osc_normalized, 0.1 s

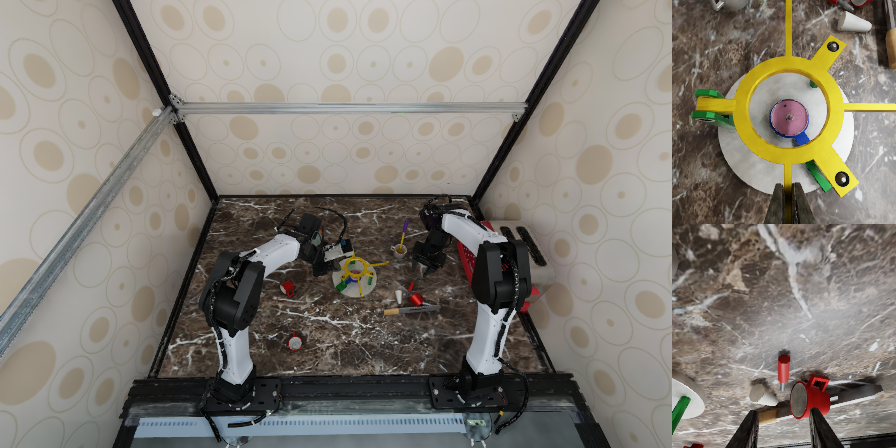R 338 -229 73, -20 17 -96, -51 -86 -4, 35. L 348 45 83, 6 -64 -76, -99 -11 1, 5. Camera -120 66 885, 63 -2 -77, -2 -100 1

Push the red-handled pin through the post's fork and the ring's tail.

[0.005, 0.007, -0.015, 0.001, 0.006, -0.006, 0.27, 0.000, 0.000, 0.000, 0.000, 0.000, 0.000, 1.00]
